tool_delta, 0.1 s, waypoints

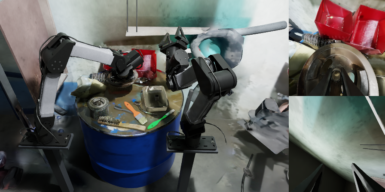R 128 427 942, 8 -50 86, -67 62 42, 68. L -115 674 968, -11 68 73, 98 -6 21, 24. Camera 790, 0 64 77, 100 0 0

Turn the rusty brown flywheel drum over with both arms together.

R552497499500513482501 L473486521507505505476
